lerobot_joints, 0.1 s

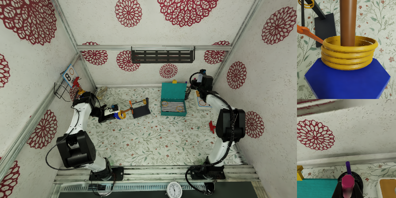R joints -3 110 84 2 -6 9, 577 -304 242, 93 7 -37, 1 -98 -17, 12. L joints 15 87 74 -71 38 95, 298 279 195, 24 -56 -79, -97 -17 -17, 19. Camera -127 54 885, 64 -1 -77, -1 -100 0
{"right_j1.pos": -2.7, "right_j2.pos": 110.1, "right_j3.pos": 84.1, "right_j4.pos": 1.7, "right_j5.pos": -5.8, "right_j6.pos": 9.2, "right_grip.pos": 13, "left_j1.pos": 14.8, "left_j2.pos": 87.5, "left_j3.pos": 74.3, "left_j4.pos": -70.9, "left_j5.pos": 37.6, "left_j6.pos": 95.3, "left_grip.pos": 20}

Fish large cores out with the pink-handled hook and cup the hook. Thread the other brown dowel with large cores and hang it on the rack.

{"right_j1.pos": -4.3, "right_j2.pos": 113.6, "right_j3.pos": 87.6, "right_j4.pos": 6.9, "right_j5.pos": -9.4, "right_j6.pos": 6.5, "right_grip.pos": 0, "left_j1.pos": 14.8, "left_j2.pos": 87.5, "left_j3.pos": 74.3, "left_j4.pos": -70.9, "left_j5.pos": 37.6, "left_j6.pos": 95.3, "left_grip.pos": 0}
